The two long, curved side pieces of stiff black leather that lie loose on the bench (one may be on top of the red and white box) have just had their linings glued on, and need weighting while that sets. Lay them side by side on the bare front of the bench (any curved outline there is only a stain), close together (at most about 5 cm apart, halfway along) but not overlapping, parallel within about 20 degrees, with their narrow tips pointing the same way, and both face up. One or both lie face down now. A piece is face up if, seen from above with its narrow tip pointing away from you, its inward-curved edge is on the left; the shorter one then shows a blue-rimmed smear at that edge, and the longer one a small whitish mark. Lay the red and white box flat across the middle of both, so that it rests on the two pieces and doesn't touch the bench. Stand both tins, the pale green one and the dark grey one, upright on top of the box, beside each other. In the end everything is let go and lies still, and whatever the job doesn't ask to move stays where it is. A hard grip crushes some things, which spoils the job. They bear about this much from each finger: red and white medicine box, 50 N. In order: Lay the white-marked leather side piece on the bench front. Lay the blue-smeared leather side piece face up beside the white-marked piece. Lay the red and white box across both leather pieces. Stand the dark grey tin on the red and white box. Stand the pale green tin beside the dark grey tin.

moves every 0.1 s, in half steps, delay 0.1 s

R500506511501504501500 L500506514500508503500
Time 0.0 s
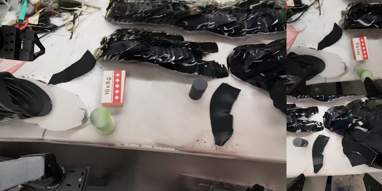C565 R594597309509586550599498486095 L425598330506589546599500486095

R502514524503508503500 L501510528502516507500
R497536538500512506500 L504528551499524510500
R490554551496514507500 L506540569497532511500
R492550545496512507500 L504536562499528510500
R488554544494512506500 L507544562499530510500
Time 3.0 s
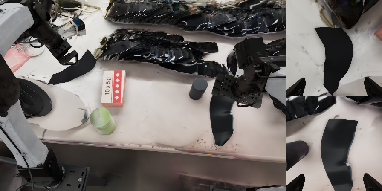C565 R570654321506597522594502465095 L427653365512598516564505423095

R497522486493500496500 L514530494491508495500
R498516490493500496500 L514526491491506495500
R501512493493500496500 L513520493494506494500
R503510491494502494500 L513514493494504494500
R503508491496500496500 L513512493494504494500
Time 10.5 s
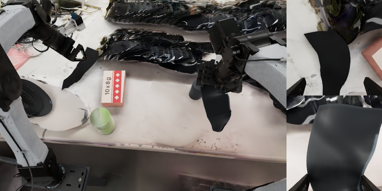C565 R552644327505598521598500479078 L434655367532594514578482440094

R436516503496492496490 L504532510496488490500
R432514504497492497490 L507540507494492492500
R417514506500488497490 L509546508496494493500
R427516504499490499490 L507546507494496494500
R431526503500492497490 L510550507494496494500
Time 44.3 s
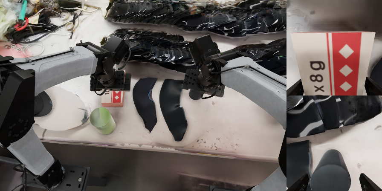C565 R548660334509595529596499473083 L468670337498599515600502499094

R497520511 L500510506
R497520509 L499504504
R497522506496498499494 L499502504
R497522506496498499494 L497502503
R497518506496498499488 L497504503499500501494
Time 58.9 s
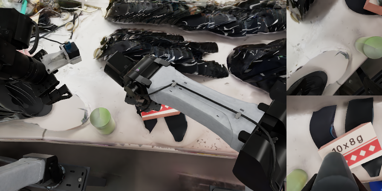C565 R500648317505596528597502474052 L439626319518595525556511418092

R511524488498500493490 L508504491498506496500
R511520488497500492490 L507502493498506496500
R511516488497500492490 L506500494
R511516488497500492490 L504498496
R512516487497500492517 L503498497
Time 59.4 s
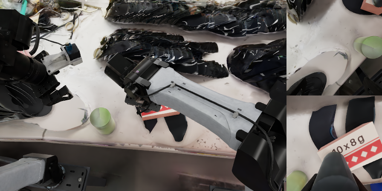C565 R500650317505596528596502474052 L440627319520595523554509416092

R512518487496500493517
R514518486494500492513
R512514484494500492500
R511498483496500493500
R512486479494500492500
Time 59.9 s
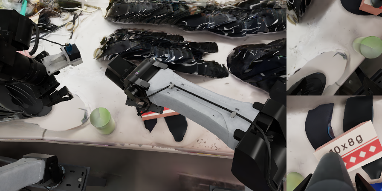C565 R501651316508596527596500473068 L440626318521595523554509416092

R511464474493500493500
R507444473496500496500
R504444479
R504448479
R504448482
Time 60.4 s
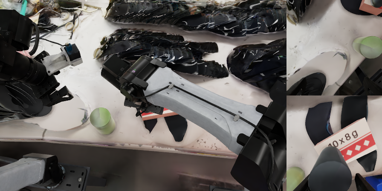C565 R501646314510596526596497473068 L440626318521595523554509416092

R503448486501500501500
R503454486
R505462486
R503460489
R500460492502500504500
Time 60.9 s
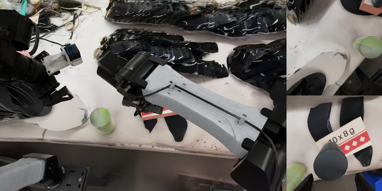C565 R501641312511596526596497473068 L440626318521595523554509416092

R500462492
R501464490502498504500
R500464492
R501472490
R501472493
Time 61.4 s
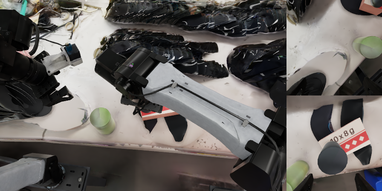C565 R500638312510596526596498473068 L440626318521595523554509416092

R501474493
R501474493
R501474493
R501478493
R503482494
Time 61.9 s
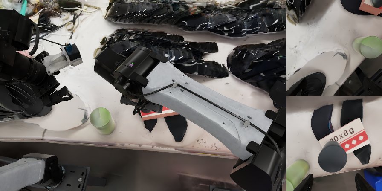C565 R500637312510596526596498474068 L440626318521595523554509416092

R501484496
R500490497
hold
hold
hold
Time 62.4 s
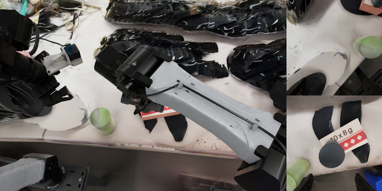C565 R500635311508596527596499474068 L440626318521595523554509416092

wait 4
R509498505497496500526 L508504497
R517494511497492500526 L517508494499502499500
R540484525497490500513 L527516484497506497500
R563474538497490500500 L535524475497508497500
R557476533497494500500 L528520482498506496500
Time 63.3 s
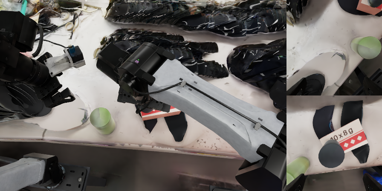C565 R502634312506596526597500477094 L442628316521595521551508414092

R564478528497494500500 L524514487500504497500
R567480525497492500500 L521512492501502496500
R576478528497490500500 L525516488500504497500
R587474531499492501500 L524516487498504496500
R590474528499492501500 L522514488498504496500
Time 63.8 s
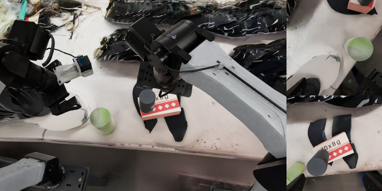C565 R515627320504596527597503477094 L447631312523596518546506412092

R585478521497490500500 L521514490
R557488513497490500500 L518510493
R558490509499488499500 L517510491501502496500
R564488509499490499500 L517512491500504497500
R578482511500490500500 L521516487500506497500
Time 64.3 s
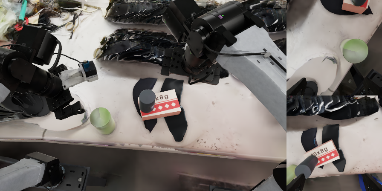C565 R529622324502596527598504479094 L449632310524596517544505410092

R562486510500492500500 L517512491
R564486503501492499500 L514510491
R565488499501490499500 L514510491500502497500
R578484500501490499500 L517512488
R562486502501492499500 L513512493
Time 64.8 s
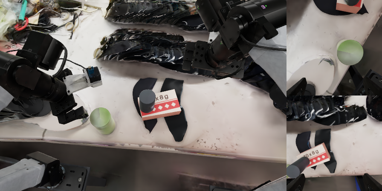C565 R543617326500595530598506481094 L452634307524596515540504408092

R561486497503490500500 L513510493498500496500
R562486493503488500500 L513510493498502496500
R575482491504488498500 L515512490
R561486495504492498500 L514510491
R556488490504492498500 L514508491500502497500
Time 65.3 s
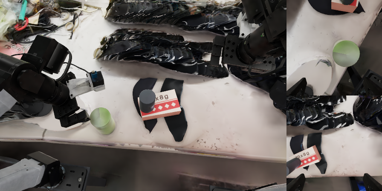C565 R557611325500594534598506483094 L453636305525596513538503408092

R559490485504492498500 L515508493
R569488483504494498500 L514510491498502496500
R559488487504494498500 L510510493
R545490488504494496500 L510510493
R535496489503494497500 L513510493498502496500
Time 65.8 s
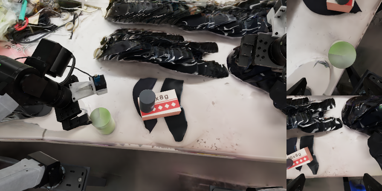C565 R570606322501592539598506483094 L455637303525596512536502407092

R534500491 L513510493
R534500491501498499500 L511508494
R530500492 L511508494
R520504494 L511506494
R517504497500496500500 L511506494500502497500
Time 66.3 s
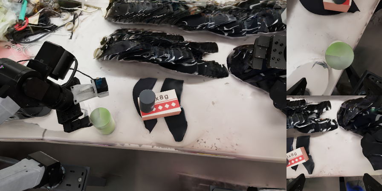C565 R576604320503591540599504484094 L455638302525596511535502406092

R517504497503498500500 L510508493
R517502497 L510510493498502496500
R520502497 L510510490
R514502503 L510508493498502496500
R510504504 L510506496
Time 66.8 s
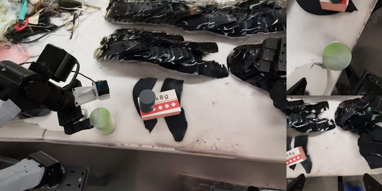C565 R579603318503591541599504484094 L456639301525596511533502406092

R504506504 L510504498
R503506506 L510504498
R503506506 L508504497
R503506506 L507504498
R503506506 L507504498
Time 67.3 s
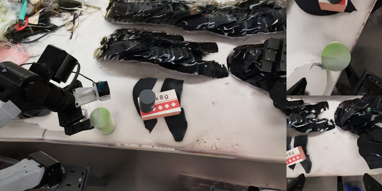C565 R579603318503591541599504484094 L456639300526596510533501406092

R503506506 L506502500
R502502507 L504500498
R502500507 L503500500
R500500506
R502500504
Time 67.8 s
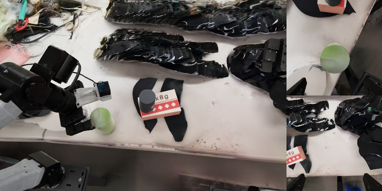C565 R579604318502591541599505485094 L457639300527596510533501406092

hold
hold
hold
L504506507503498500500
L510512515507498498500
L516530518507498498500
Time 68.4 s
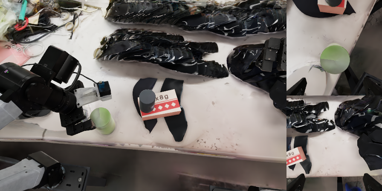C565 R580603319502591542599505485094 L458640300528596510533501406092

L519542518507498498500
L517554517
L517558517504498501500
L514554517503498503500
L513550515503498503500
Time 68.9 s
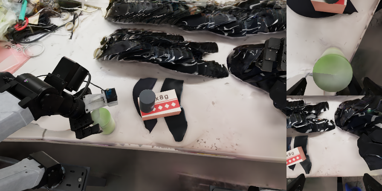C565 R580603319502591542599505485094 L461650300529595510532500405092

L509536514503498503500
L505528513
L502514513
L500508511
L497504511
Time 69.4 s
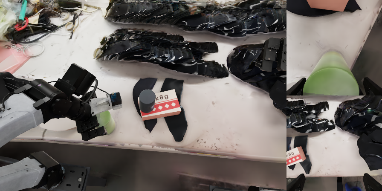C565 R580604319502591542599505485094 L463656300529595509533499405092

L497504509
L496506507500498506460
L494506506500498506460
L494504506502500504473
L494498503500500503481
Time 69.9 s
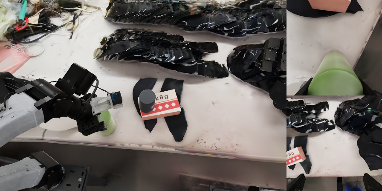C565 R580604319502591542599505485094 L463656301528595510533500406066

L493498499499500504481
L490500496497500506481
L487492490496500507490
L484482488492500509490
L486456489495500509490
L490434493496500507490
L499414504501500501490
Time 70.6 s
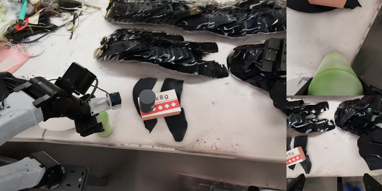C565 R580604319502591542599505485094 L461654300525596507533498406067

L503406508504500498490
L502424504504500498490
L500442500
L496466496
L496478496
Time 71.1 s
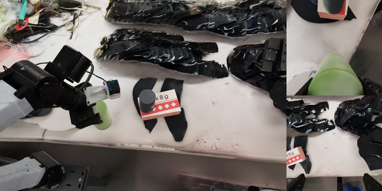C565 R580604319502591542599505485094 L463641302527596510533501406067

L497484497
L499484501
L500484503
L502484504
L502486504
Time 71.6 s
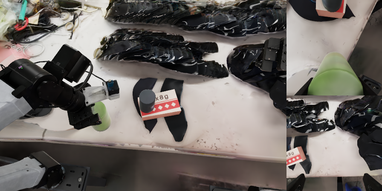C565 R580604319502591542599505485094 L462640301526596509533500406067

L500490503
L500496500
hold
hold
L497488494497500500490
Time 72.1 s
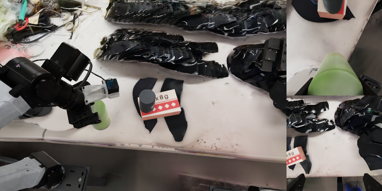C565 R580604319502591542599505485094 L462639302526596510533500406067

L491476489494500503490
L500448494494498503490
L509428503494498503490
L529410519496496502490
L544402529
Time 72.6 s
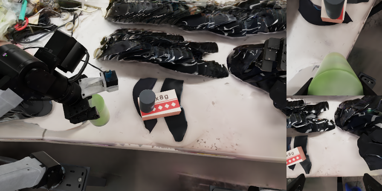C565 R580604319502591542599505485094 L464628303526596510534501406067

L564408537496496502490
L576418542499496501490
L574446535499496501490
L569466530499494499490
L563480527499494499490
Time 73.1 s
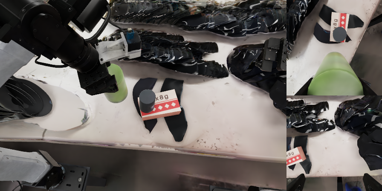C565 R580604319502591542599505485094 L480608313530595514533503406067

L544490520497494500490
L556494523501494499490
L566500521501496499490
L581500525503498497490
L563504524
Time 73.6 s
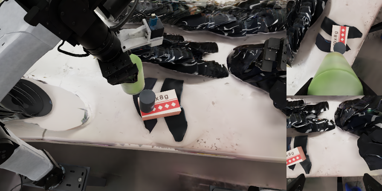C565 R580604319502591542599505485094 L492605316531594515534504406067

L561514523
L567520520500496497490
L585522521
L571522518
L570534520
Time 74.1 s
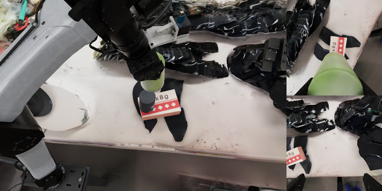C565 R580604319502591542599505485094 L506607319532594514533503406067

L565546518
L577554518503498497490
L563546519
L551562519500500500490
L543570519500498500490
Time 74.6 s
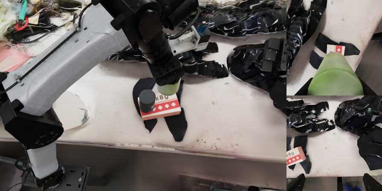C565 R580604319502591542599505485094 L516614319531594513533502406067

L540578516500500503490
L531592511499500504490
L521600509499500504490
L511590508499498504490
L507574507501498501490
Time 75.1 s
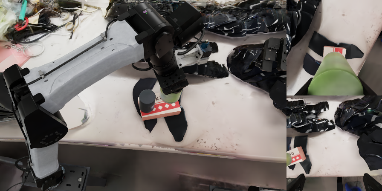C565 R580604319502591542599505485094 L519630319526596509532500405067

L509560508503498497490
L507552507
L504536504503500497490
L507516507506500494490
L507506504506500494490
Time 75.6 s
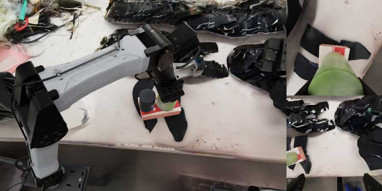C565 R580604319502591542599505485094 L518642319522597507533499406067

L503506503
L503504503
L503504503
L503502503
L503504503503500497517
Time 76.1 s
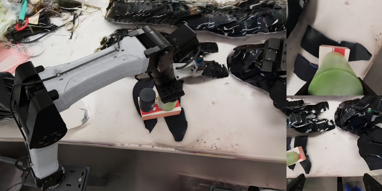C565 R580604319502591542599505485094 L518643319523597508533500406067

L503504503503500497517
L501504501501500499514
L493504496497500503500
L484490490497500506500
L477480486495500509500
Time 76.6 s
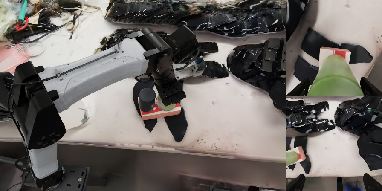C565 R580604319502591542599505485094 L519644320525596509533500406082

L467456482495500509500
L461430480495500509500
L459402482496500504500
L457388484
L459394485497500503500
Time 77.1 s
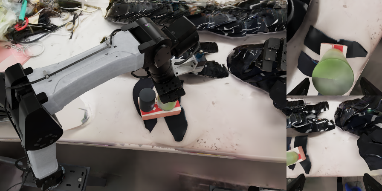C565 R580604319502591542599505485094 L517634318524597509533500406082

L457406487497500506500
L459436488496500507512
L466456489496502507512
L470488491493502510507
L474500492493502510500
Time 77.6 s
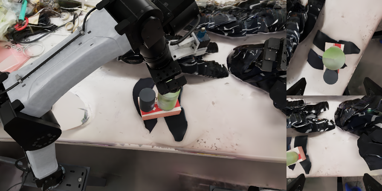C565 R580604319502591542599505485094 L515616318529595512533502406093

L480506495493502510500
L483506498495502509500
L486506497496502507500
L487508499496502507500
L489508500494502506500
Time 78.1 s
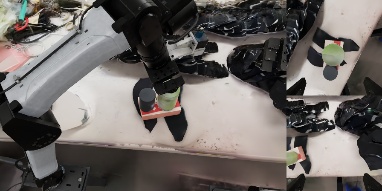C565 R580604319502591542599505485094 L513616317527596511533501406094

L494508500
L499510499
L503512497
L503508497
L503504497
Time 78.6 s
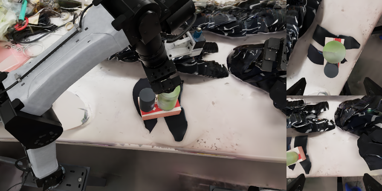C565 R580604319502591542599505485094 L512616317524597509533501405094

hold
hold
hold
hold
hold
